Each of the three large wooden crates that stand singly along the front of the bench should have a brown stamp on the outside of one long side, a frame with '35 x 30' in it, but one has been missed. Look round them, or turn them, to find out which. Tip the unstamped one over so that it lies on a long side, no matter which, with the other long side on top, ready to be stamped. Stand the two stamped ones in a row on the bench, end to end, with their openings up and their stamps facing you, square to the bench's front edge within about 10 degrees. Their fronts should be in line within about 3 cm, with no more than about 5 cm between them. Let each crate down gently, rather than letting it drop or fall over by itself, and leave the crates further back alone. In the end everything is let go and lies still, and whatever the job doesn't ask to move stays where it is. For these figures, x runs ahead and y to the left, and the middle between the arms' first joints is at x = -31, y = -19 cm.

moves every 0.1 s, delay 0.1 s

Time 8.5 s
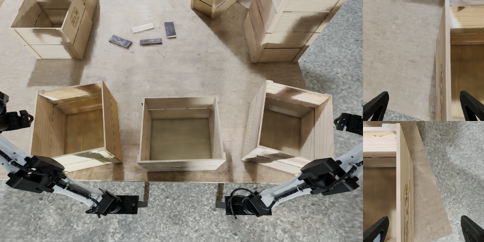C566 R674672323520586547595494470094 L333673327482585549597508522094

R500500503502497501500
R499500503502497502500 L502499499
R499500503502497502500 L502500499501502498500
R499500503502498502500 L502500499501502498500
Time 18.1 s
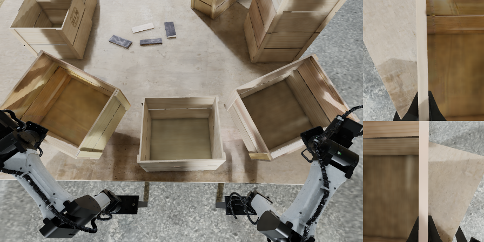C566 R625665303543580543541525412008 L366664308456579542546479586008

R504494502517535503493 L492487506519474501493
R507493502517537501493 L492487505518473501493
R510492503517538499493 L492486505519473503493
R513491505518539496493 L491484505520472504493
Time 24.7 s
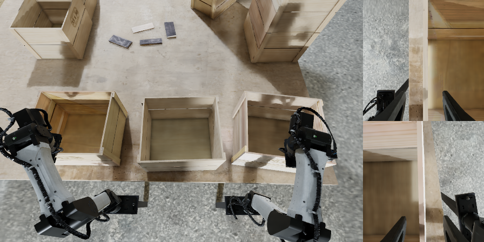C566 R613679288544590495486501401048 L376673293456590501502500600053

R480482504509494507518 L530496496493514489509
R478486501506490507518 L532493506495518490500
R473489503503483509509 L534493514497522491500
R468490507501476509500 L534494517497523491500
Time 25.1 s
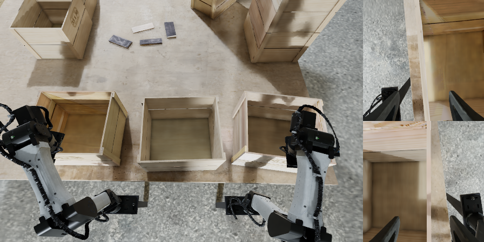C566 R612674290546589502490508401066 L380670295458591505513501599065

R464490512500472510500 L536495517496524491500
R461492514499469511500 L538496517496524491500
R458493515498469512500 L541498515495524492500
R456496516497468513500 L543499513495524492500
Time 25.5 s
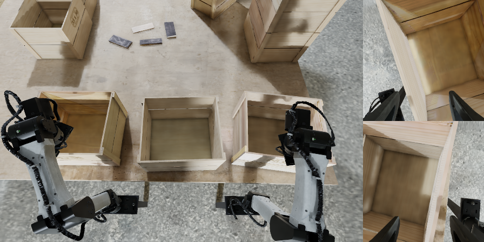C566 R607671295546588512513507401066 L387666304461591516535499594065

R454498518495468514500 L545500511494524492500
R453501520494468514500 L546501510494524492500
R451502521493468514500 L547503509493524493500
R449502520493468514500 L548504508493524493500
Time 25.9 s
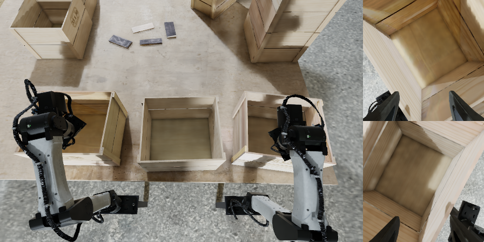C566 R598669302539590521542503409066 L400664312468591526558497581065

R447501520493468514500 L549504508492523493500
R447502519492468514500 L548505507492523493500
R445503519492468513500 L549506506491523493500
R444504518491468513500 L550507504491523494500
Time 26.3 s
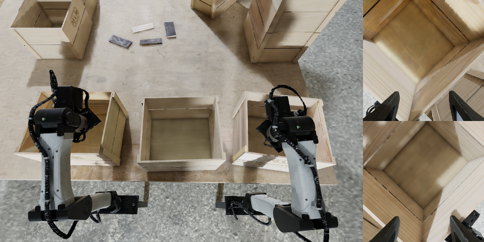C566 R590668310532591526562500422066 L411664318475592531573498568065

R442504518492468513500 L551507504491523494500
R442503519492469513500 L551508504490523494500
R453503511493476513500 L536507498491516495500
R453503511493476513500 L537508498491516495500
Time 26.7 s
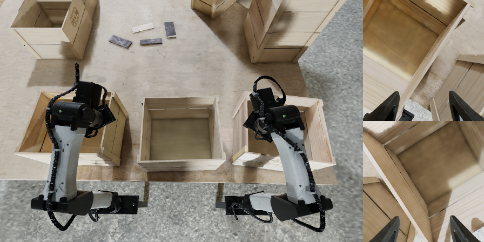C566 R577669319524593527582496443066 L426666324484593533587498549065

R450504512493475513500 L540507498491518495500
R453503510494478513500 L535506498492515496500
R449505511494476513500 L539508499491517496500
R446504513494475512500 L541509500491518496500
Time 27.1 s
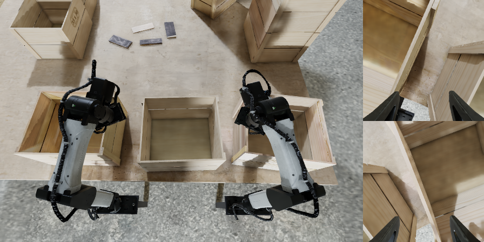C566 R570670324519594527590494457066 L435667327489594533593498536065

R450502511496478513500 L536507498492516496500
R448504512495477513500 L539510498491517496500
R450504511495477513500 L538509498492516496500
R448503513496477513500 L538508500493516496500
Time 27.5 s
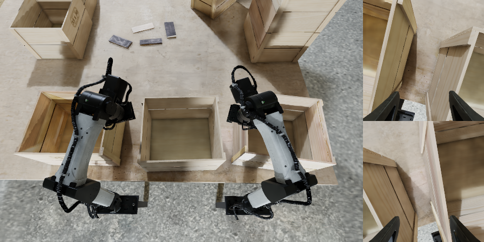C566 R563670329515595528596493472066 L443668330494595532597498525065

R450504511496479513500 L535509498493515496500
R455504508496481513500 L529508498493513496500
R459502507497484513500 L525507498494511496500
R462502505497485513500 L523506498494510496500
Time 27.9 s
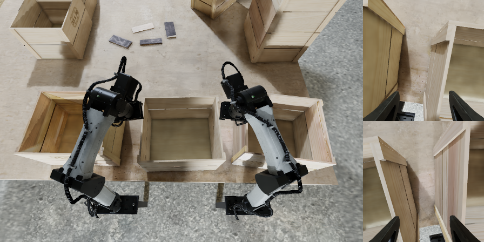C566 R555672334511596528599493487066 L451670333498596530599498513065

R464502503496487513500 L522506496494509497500
R464502503496487513500 L520505496495508497500
R465502503496488513500 L519505495495507497500
R465502501496488513500 L518505495495507496500
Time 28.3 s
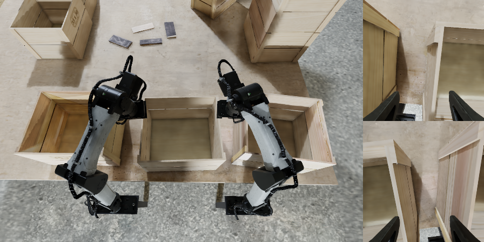C566 R552672336509596528600493494066 L454671334499596529600499508065

R465502501496488513500 L519505496495507496500
R467501499496490513500 L517504496495506496500
R470501497496491513500 L515504495495505496500
R472501495496492513500 L513503493495505497500
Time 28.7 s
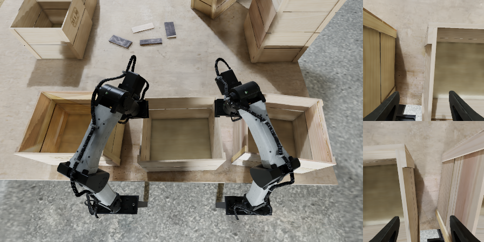C566 R550672338508596528600493497066 L456672335500596529600499505065

R473501495496493513500 L511503492495504497500
R473501495496493513500 L511503492495504497500
R473501494496493513500 L511504492494504497500
R475501495496494512500 L509504492495503497500
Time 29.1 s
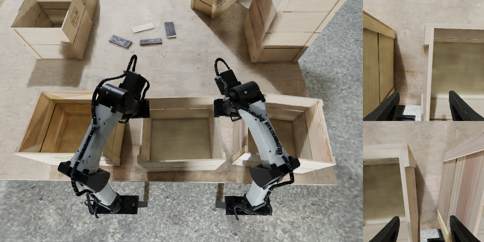C566 R549672338505596528600495499066 L457672335502596529600497503065

R479501496497495511500 L505504492495502499500
R483501497497496509500 L500503492496501500500
R488501498498497507500 L499502494497501501500
R491501499499498505500 L498501496
